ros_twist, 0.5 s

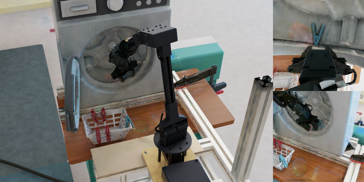R 366 31 130, 37 -25 -89, 15 -93 33, 30. Camera -645 296 915, 74 -22 -63, -29 -96 0

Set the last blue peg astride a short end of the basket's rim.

twist: {linear: {x: 0.009, y: 0.003, z: -0.001}, angular: {x: -0.02, y: 0.02, z: -0.03}}
gripper: {position: 0.031}
